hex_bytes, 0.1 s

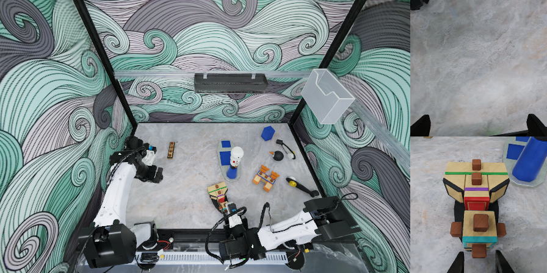R 109 806 234, -28 51 82, 95 -1 32, 29. L -247 700 365, 5 97 25, 99 0 -17, 98. Camera 869, 0 75 66, 100 0 0

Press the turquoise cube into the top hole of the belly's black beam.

8327F979C7F07EA80AB4B800800800800800800000
